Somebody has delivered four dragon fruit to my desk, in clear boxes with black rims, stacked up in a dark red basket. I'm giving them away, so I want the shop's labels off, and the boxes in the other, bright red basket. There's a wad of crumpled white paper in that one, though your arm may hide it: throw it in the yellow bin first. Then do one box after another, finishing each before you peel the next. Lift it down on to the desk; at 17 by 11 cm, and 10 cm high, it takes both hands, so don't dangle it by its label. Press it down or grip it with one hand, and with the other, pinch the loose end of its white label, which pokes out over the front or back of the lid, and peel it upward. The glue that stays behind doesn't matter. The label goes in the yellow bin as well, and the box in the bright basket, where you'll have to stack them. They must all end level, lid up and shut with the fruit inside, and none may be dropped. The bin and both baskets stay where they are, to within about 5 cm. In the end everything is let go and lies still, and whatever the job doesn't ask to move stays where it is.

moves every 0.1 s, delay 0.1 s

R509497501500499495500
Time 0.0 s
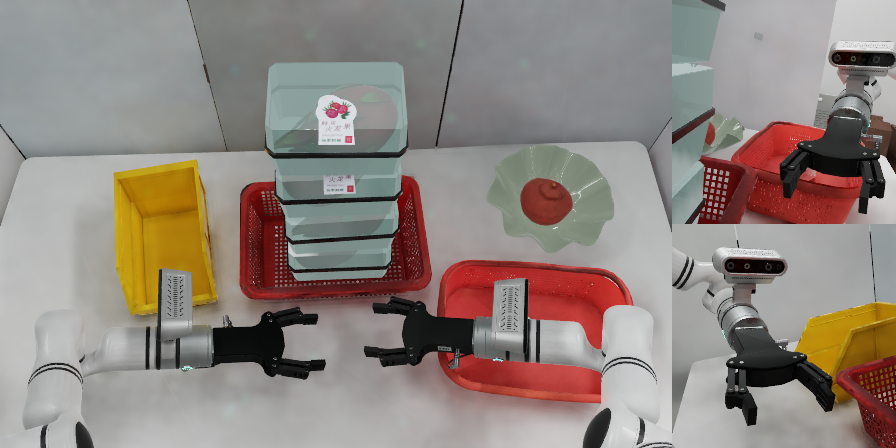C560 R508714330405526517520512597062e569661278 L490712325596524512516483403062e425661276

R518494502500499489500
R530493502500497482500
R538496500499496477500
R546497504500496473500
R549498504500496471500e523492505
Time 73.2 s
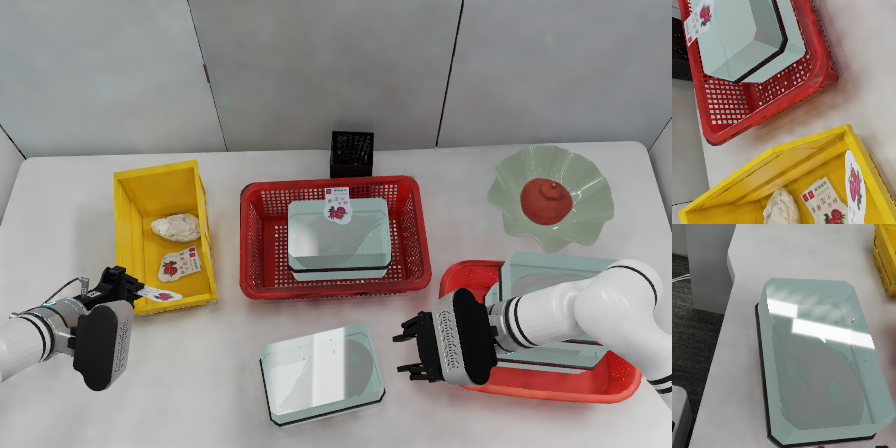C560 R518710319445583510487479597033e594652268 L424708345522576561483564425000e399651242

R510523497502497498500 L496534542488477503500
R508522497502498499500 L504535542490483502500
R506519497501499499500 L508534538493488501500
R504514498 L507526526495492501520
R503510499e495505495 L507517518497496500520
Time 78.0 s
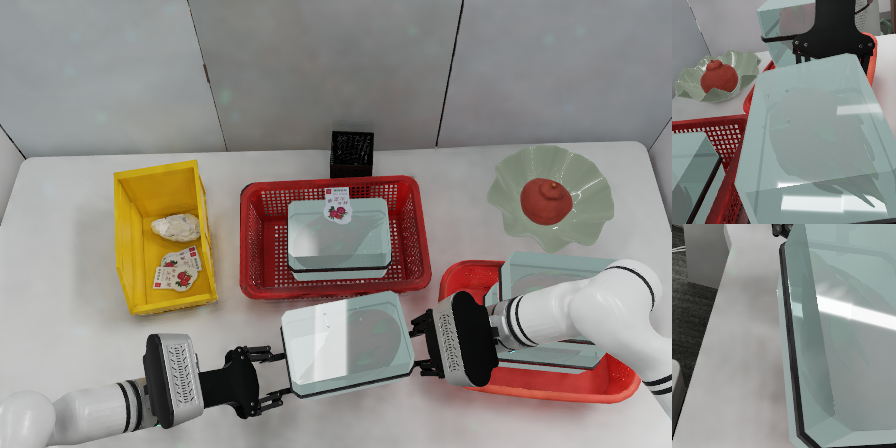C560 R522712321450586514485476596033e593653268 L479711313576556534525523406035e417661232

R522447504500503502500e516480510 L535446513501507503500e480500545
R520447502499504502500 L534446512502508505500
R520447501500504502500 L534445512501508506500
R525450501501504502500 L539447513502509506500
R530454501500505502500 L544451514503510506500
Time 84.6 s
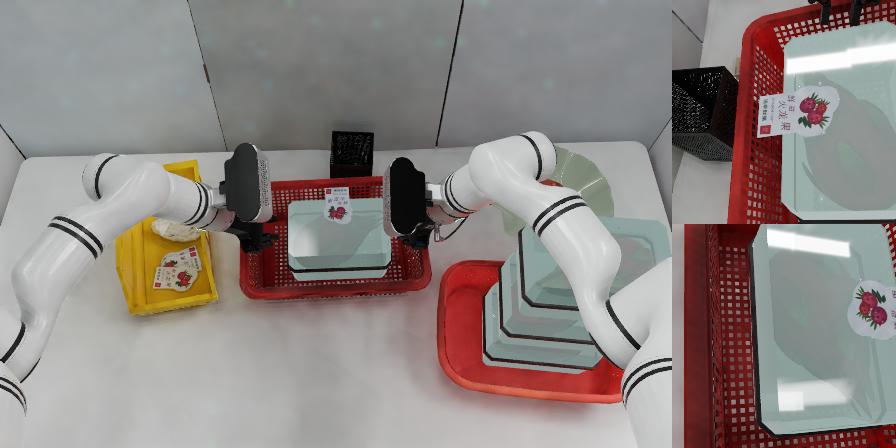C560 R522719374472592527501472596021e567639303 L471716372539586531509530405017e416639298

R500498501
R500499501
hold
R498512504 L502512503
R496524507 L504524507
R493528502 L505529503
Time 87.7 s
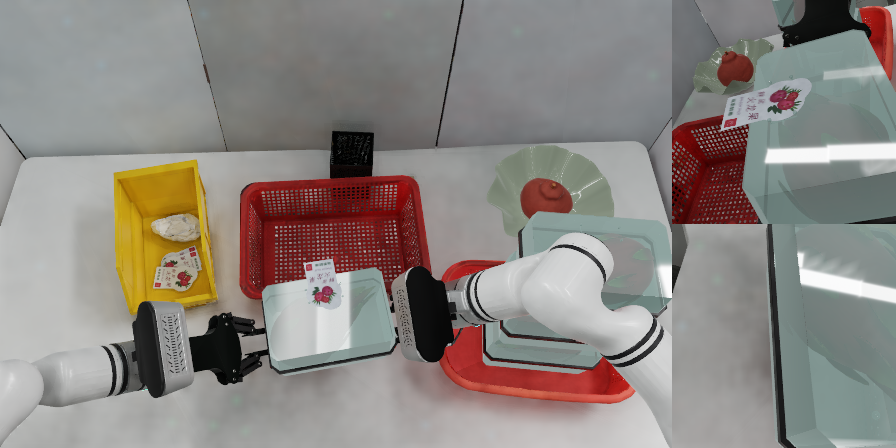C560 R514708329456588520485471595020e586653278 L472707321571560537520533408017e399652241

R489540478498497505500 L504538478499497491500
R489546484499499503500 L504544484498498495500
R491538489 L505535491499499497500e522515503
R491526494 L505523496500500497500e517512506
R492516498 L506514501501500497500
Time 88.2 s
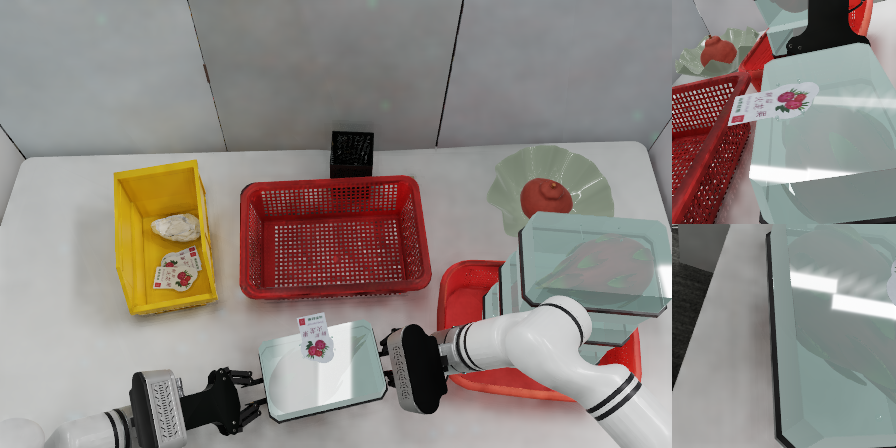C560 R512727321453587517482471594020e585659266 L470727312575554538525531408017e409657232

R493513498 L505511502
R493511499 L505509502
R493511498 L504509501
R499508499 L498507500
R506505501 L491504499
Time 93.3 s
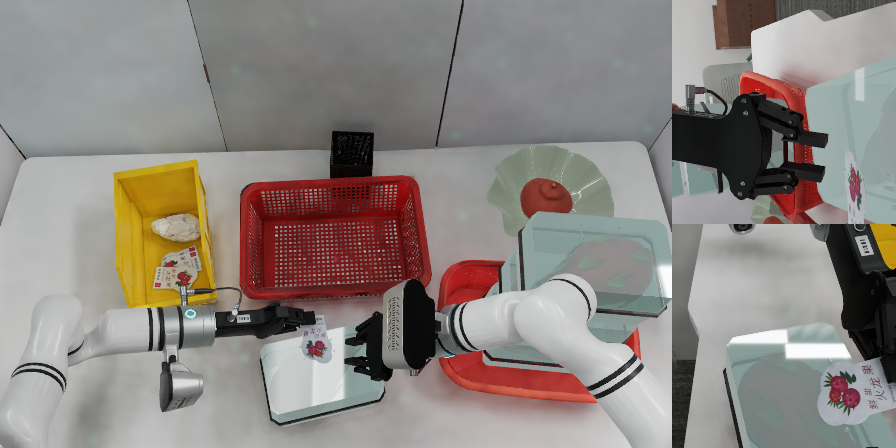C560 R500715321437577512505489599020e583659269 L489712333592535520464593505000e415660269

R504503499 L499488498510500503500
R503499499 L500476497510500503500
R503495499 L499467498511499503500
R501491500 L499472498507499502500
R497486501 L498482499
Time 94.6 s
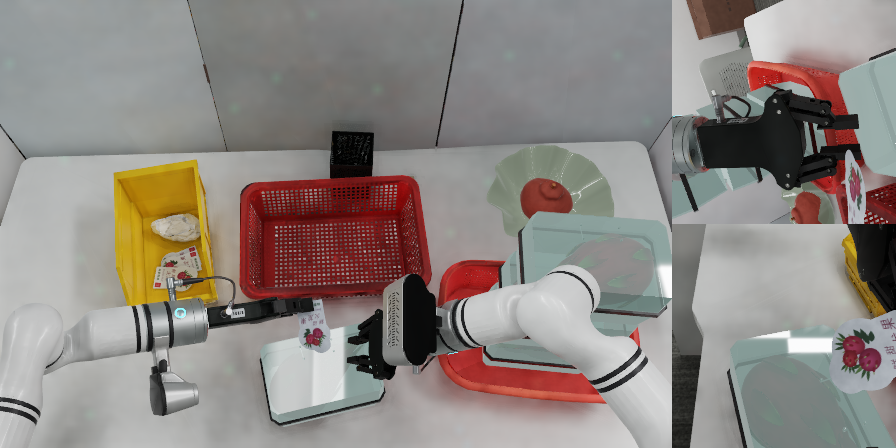C560 R501712321439578511505490599020e584658271 L488697332590534528459589522000e410660257

R499499501
hold
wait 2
R504497499 L488500501498497500500
R508494499501499500500 L475500502496493500500
R514491498501497499500 L456500503492486501500
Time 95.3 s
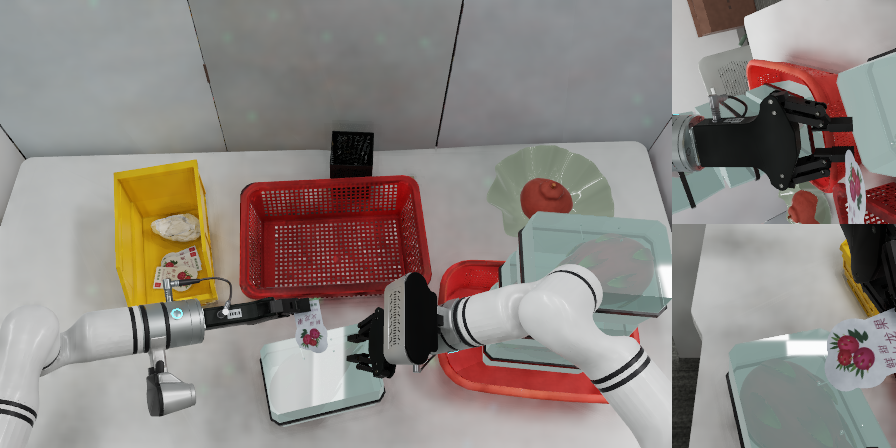C560 R501711321438578511505489599020e584658271 L487697332589535528459589521000e409660256

R518489497501497498500 L445501503490481502500
R519490498502497497500 L437503504488476503500
R519492497503496497500 L436504504486474503500
R518496497503496497507 L439505505486473503500
R517498496502497498507 L442505506487473503500e498491473
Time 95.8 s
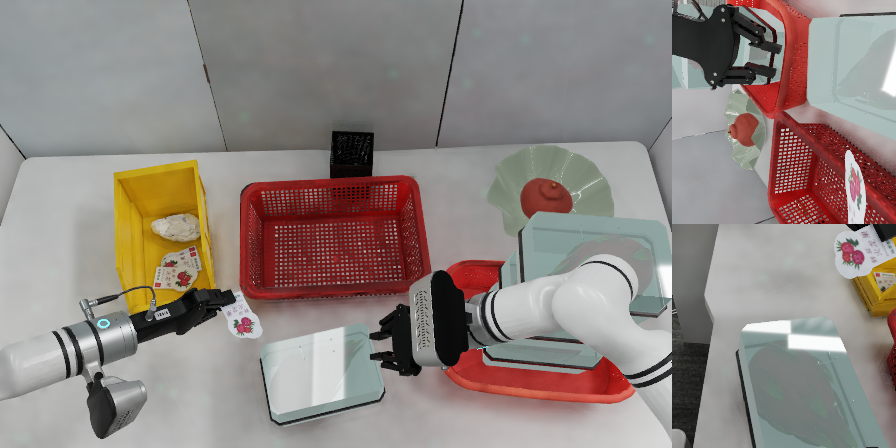C560 R510706320440579511498485599021e590654271 L458697336572546552456588482000e402655240

R514501496502497498508 L449505506487475504500e499493480
R513503496502497497500 L455506506487476504500
R511505497502496497500 L462505507489478504500
R510506497502496498500 L465507508490479504500
R509508496502497498500 L471509512490479503500
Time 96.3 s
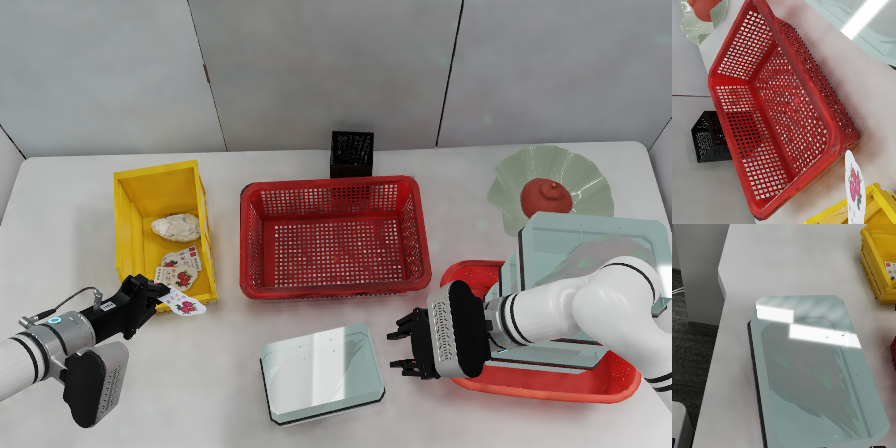C560 R516707319443581511492481598029e594652269 L435700340542564565470577444000e401652234

R509510496502498498500 L475510514489478503500
R509513497502497498506 L480515522488477503500
R509516497502497497506 L482521528487476504500
R509519497502497497500 L490531538487477503500
R508521498502497498500 L496538545488479502500
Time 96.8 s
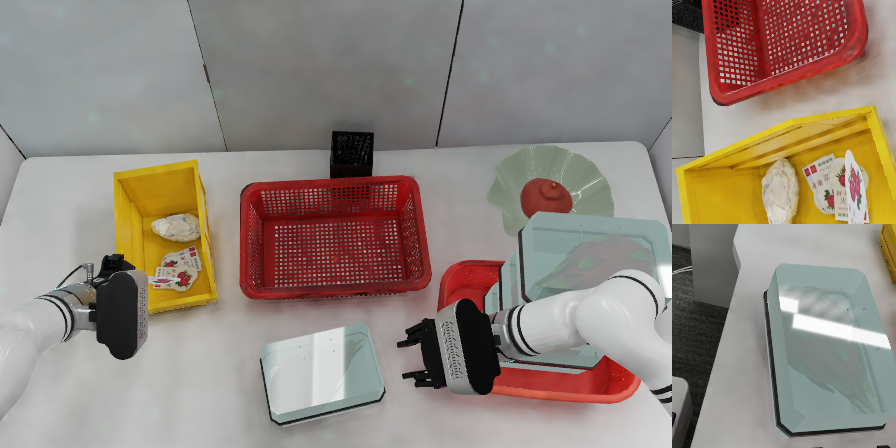C560 R520713317446583511485478596035e595653266 L422710350510580559497560420000e406657249

R507519499501498499500 L503538543490484501500
R505516499501498499500 L506535539493488501500
R502512499e495505495 L505525529496493501520
R501508498e495505496 L506516520498496500520e502491524
R500504498 L503507510499498500516e496493512
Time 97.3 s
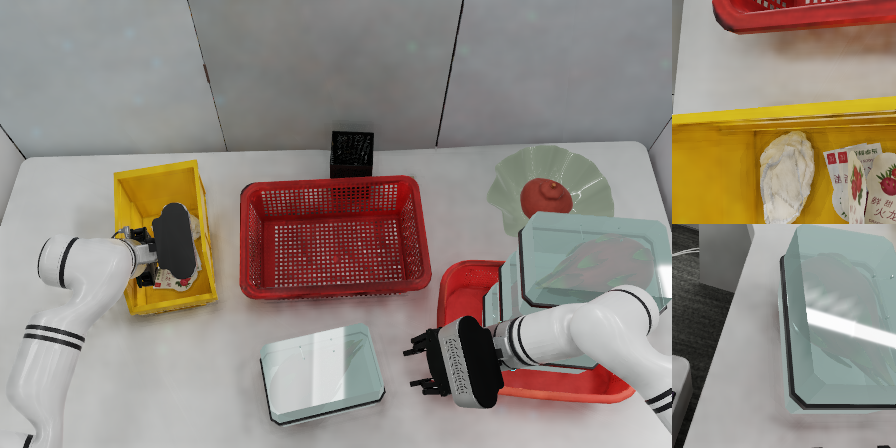C560 R523721317447584511481476595035e594654263 L422727367494588548517548414010e418659275

R501502499 L499501503
hold
hold
hold
L502490495500500498500
L504479490500501496500
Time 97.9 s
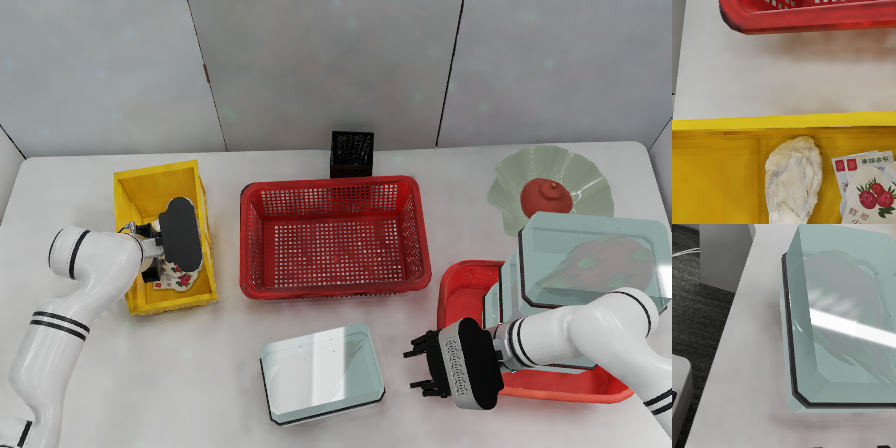C560 R523721317447584511481476595035e594655263 L423728368494588547517548414020e416657276

L509467479500503491500
L513461469500504487500
L519467457500505481508
L524475449499506477508
L527491442499507475510
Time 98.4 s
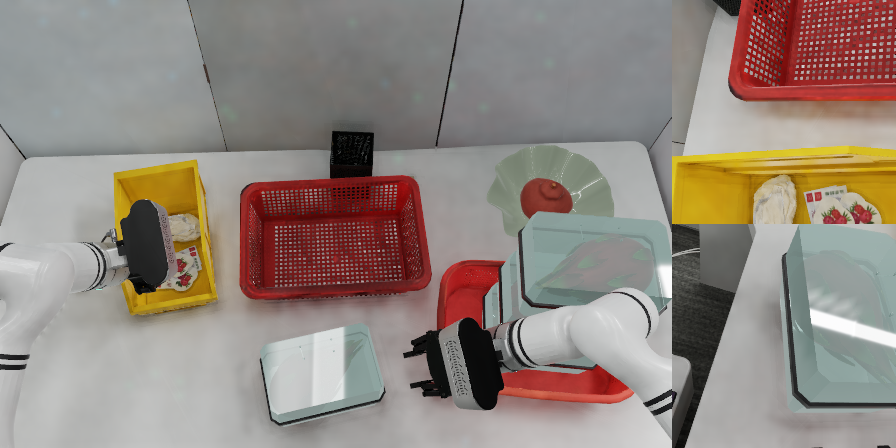C560 R523721317447584511481476595035e593655263 L431711354519586547521543412024e409658266

L530501442500507474506
L529514441498506474506
L530518445499505475500
L529522447499504477500
L530523448499504479500
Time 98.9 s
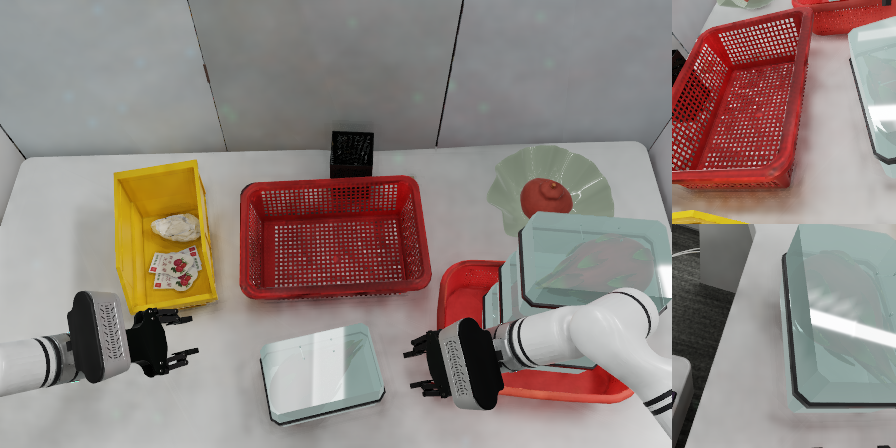C560 R523721317447584511481476595035e593655263 L445715325559570540523532408034e410660242

L527522453498503483500
L525520458498502485500
L518514471500501490500
L513510479499500494500
L507503491500500497500
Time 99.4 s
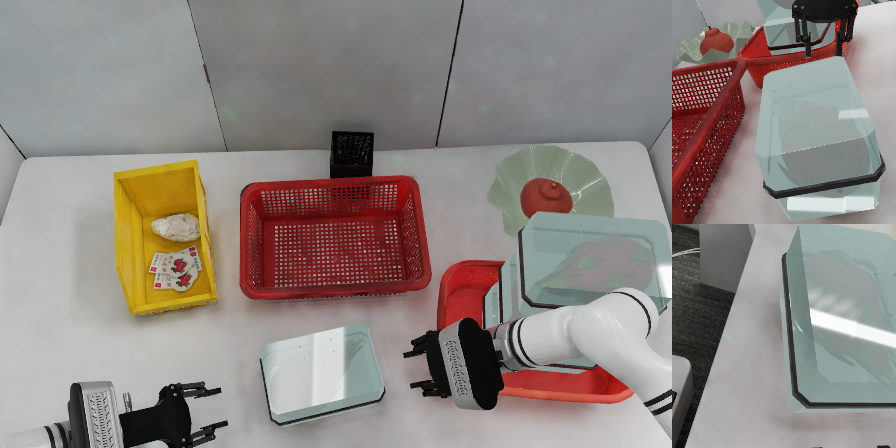C560 R523721317447584511481476595035e593655263 L455725304576555535525525406034e417661232

L503501497e497498498
Le496498499
hold
hold
hold
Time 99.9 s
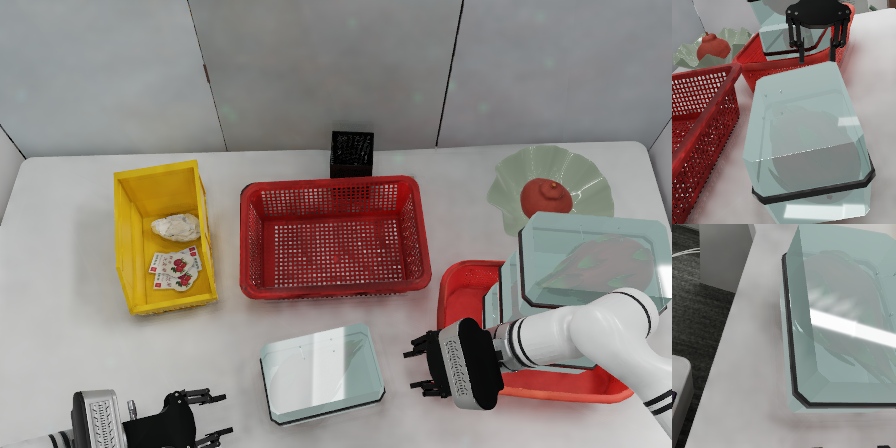C560 R523721317447584511481476595035e593655263 L457725303577553535525524406034e417661232

hold
R493509501 L509506504
R486519502 L518512509
R480525502 L527516512
R478527503 L529517514
R481519502 L524512511
R484510501 L519507508e499501504
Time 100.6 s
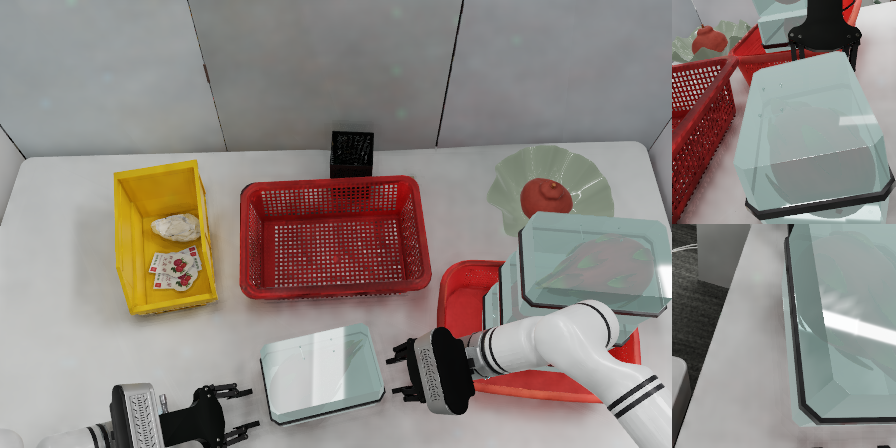C560 R516732318447584511481477595035e587659264 L466732307577554535526524406034e421663234

R490500501 L510499504e492497498
R495494500 L502493502
R494491499 L503491502
R492491497 L509492501
R493480498 L509481501
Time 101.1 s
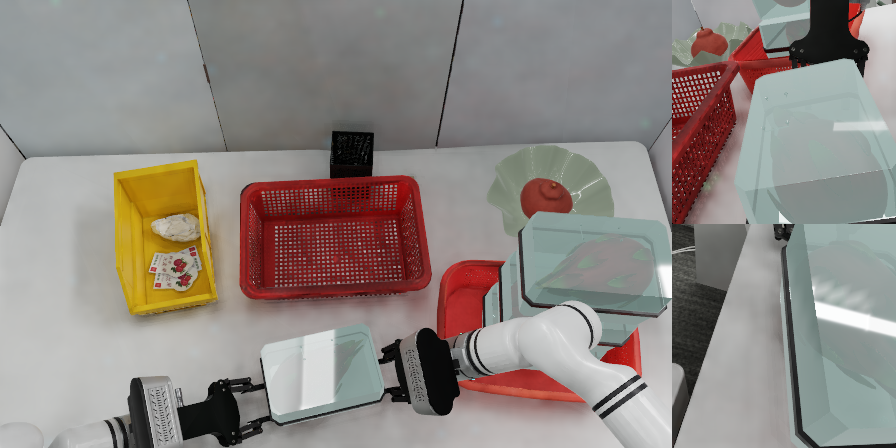C560 R513732318448585511482476595035e585659265 L470731308576554535526524406034e420663234

R494468498 L509469501e488492489
R501454500500500502500 L515453505501503498500e482491492
R506445500500502502500 L519445508501504498500
R510442501500502502500 L523441509502506499500
R511442500500501502500 L525442507501507499500
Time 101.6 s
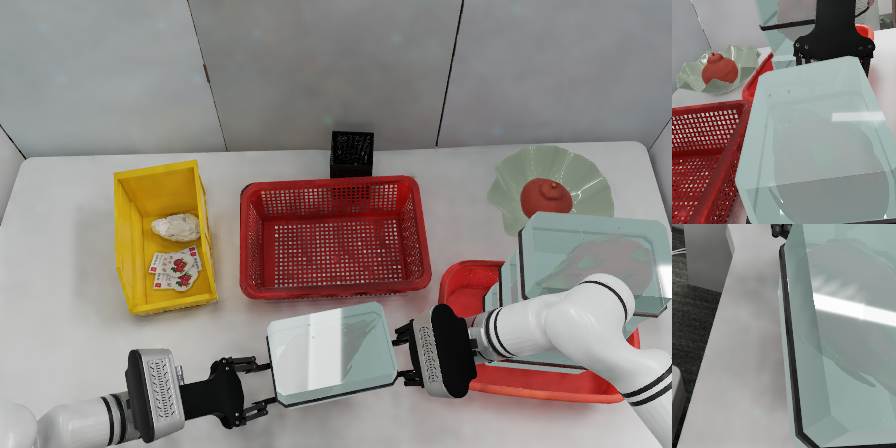C560 R517716319450585513485476596035e589656267 L473715311576555534526523406034e416660230

R511442500500501502500e512484517 L525442508501507499500
R510442500500501502500e510482519 L524442509502506499500
R511443500500501502500 L525442509502506500500
R512443501501501502500 L527442509502506501500
R515444502501501502500 L529441510503506501500
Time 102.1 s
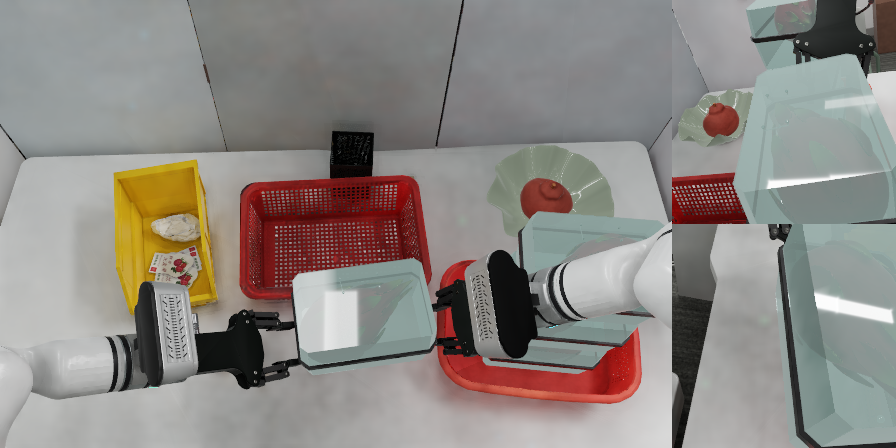C560 R528685321451585517493477597035e598645276 L484686316578556528519522404034e407658246

R516445503500500502500 L530442510502506502500
R517446503500501501500 L532443510502506502500
R518446504501501501500 L533442510503507503500
R522448504501501501500 L537444510503507503500
R526451505500502502500 L540445511503506503500
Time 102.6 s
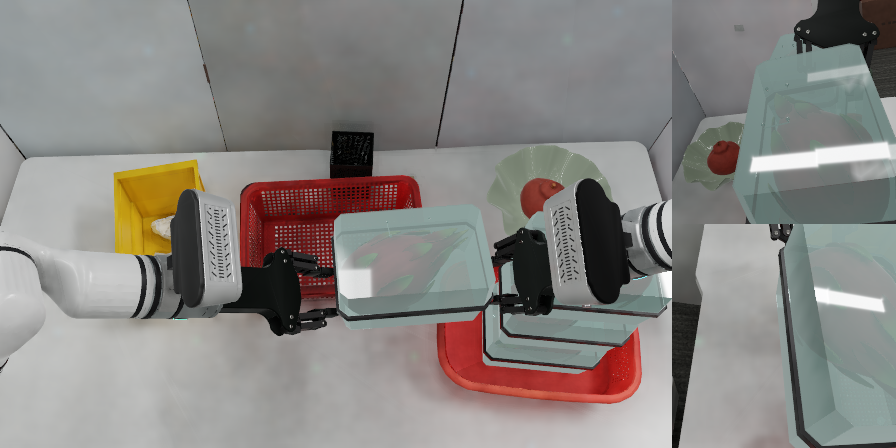C560 R539662324452585520498476597035e606628283 L495662321576560523513521403034e404649277

R535463505500502502500 L549458511502506503500
R542474505500503502500 L557469511502506504500
R548488503500504501500e520481470 L562483509502506504500
R551497503500504501500e519483466 L565490508502506503500e558478529
R552501503500504502500 L567494508501505502500e560482521
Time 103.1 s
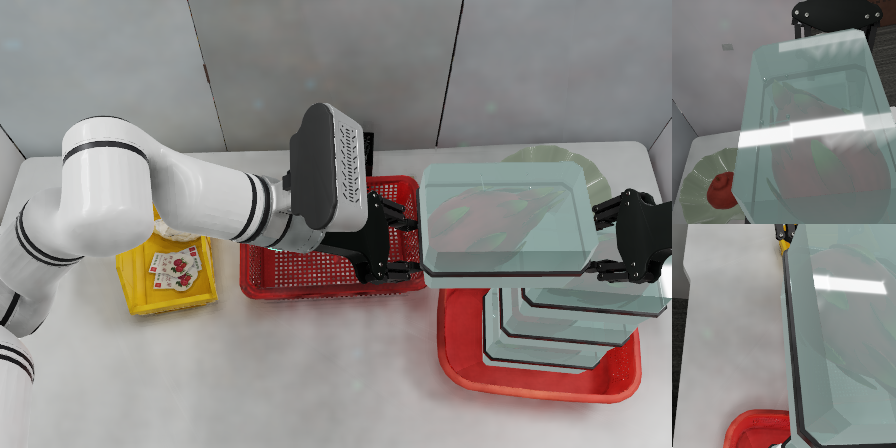C560 R564647327453585524505476597035e614615275 L520648328571568518503523403034e424627307

R552501504500504502500 L567496508501505503500
R549502503499504501500 L563495506501505502500
R545501503499504501500e506480486 L560495505501505502500
R532499502e505480488 L546495503501504501500
R521497502501502501500 L535494500
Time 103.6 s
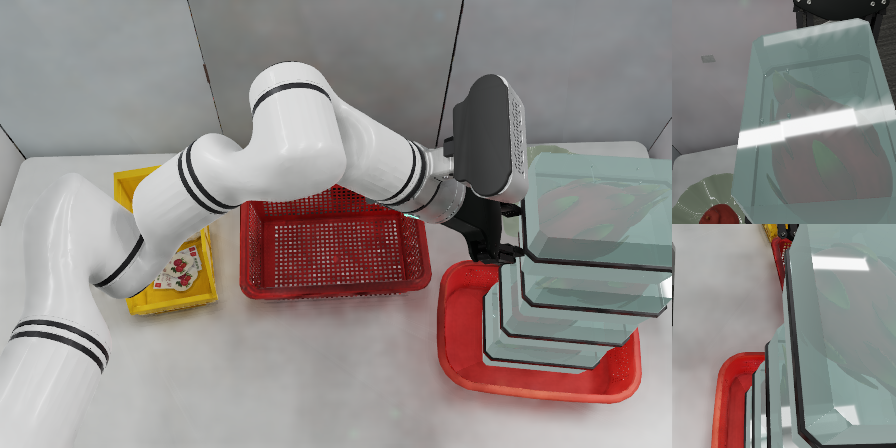C560 R591649328454585526512477596035e618609266 L547649333565574514495523403034e449617312

R506496501 L520494498
R498497501 L512494497
R494497501 L508494497
R494497501 L508494497
R494497501 L508494497
R494497501 L508494497
R494497501 L508494497
R494497501 L508494496
R494497501 L508494496
R494497501 L508494497
R494497501 L508494497
R494497501 L508494496
R494497501 L508494496
R494505501 L508502496
R494514500 L508510496
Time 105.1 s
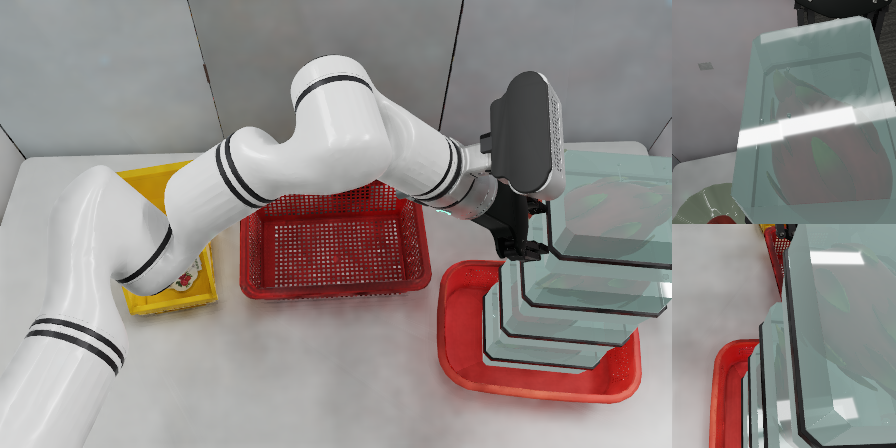C560 R595649328455585527514477596035e618607264 L552650334565575515495524403034e454615312

R495516500 L508512495
R495513500 L507509496
R501509501e501498496 L501505497
R506506500e501494498 L494505498
R512499500 L489501499
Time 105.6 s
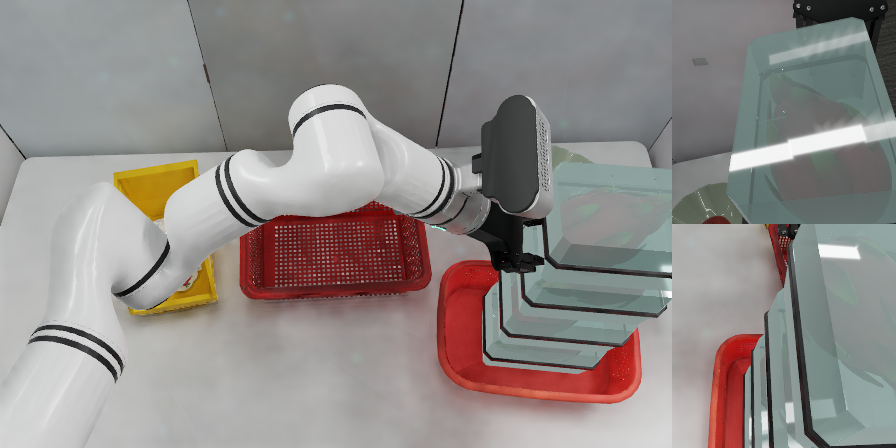C560 R596656328454584527513476596035e618610262 L552655333566573514494524403034e452620311

R513497499 L486498500
R512490496 L486491497
R511485493 L486486495
R513477485500500499508 L483480488500500501510
R515473478500500499508e502473485 L480477481500500501510
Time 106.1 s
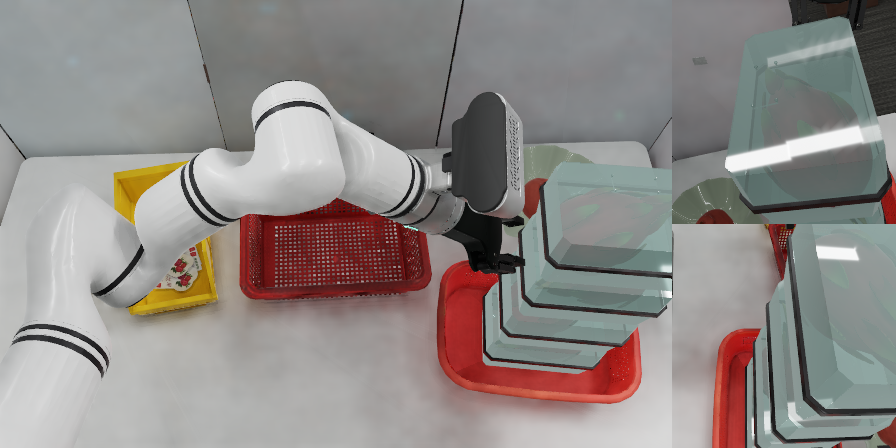C560 R602651325453584528513476596037e619605261 L545652331567573514494523403036e447621312

R514477472499500499518e502474479 L483479476501501500519
R513481470499500499514 L486484475501500500515
R509488477500500500514 L491490481501500500515
R507493484500501500507 L494492487501501500508
R504497492e499490491 L497496493
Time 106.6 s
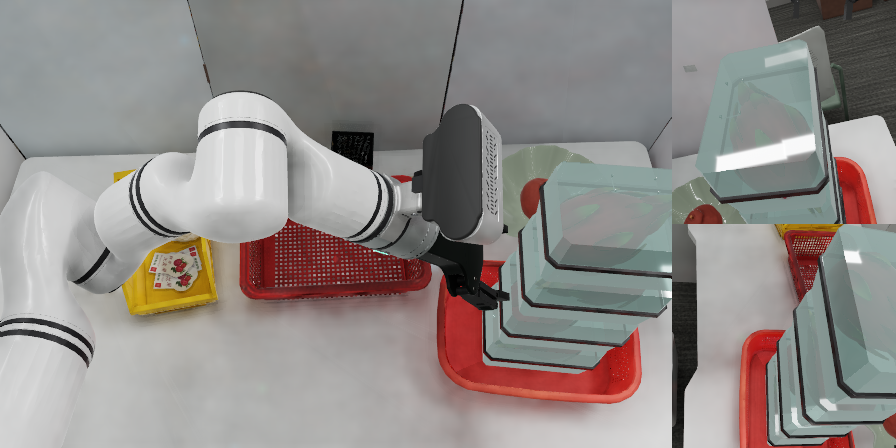C560 R607642313453584528513476596059e619597254 L538644321566573514494523403059e443617313

R501499497e499491495 L499498497
hold
hold
hold
hold
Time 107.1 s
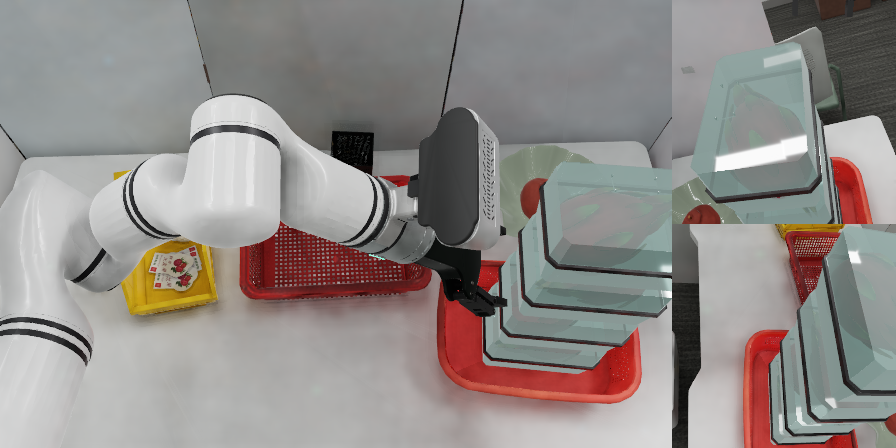C560 R607641312453584528513476596061e619595251 L537643319566573514494524403061e443617313

hold
hold
hold
hold
hold
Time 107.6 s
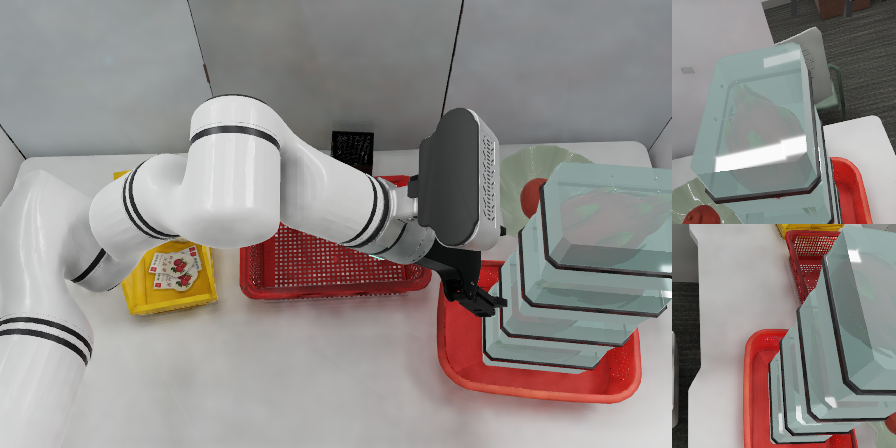C560 R607641312453584528513476596061e619595251 L537643319566573514494524403061e443617313

hold
hold
hold
hold
hold
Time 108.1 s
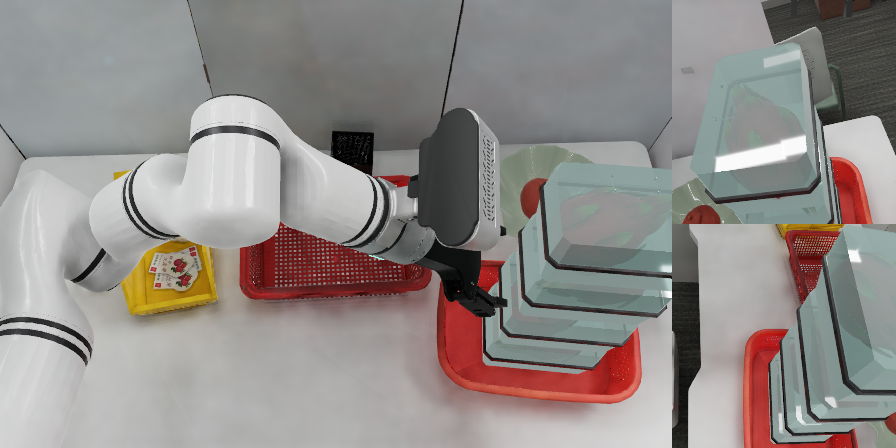C560 R607641312453584528513476596061e619595251 L537643319566573514494524403061e443616313

done
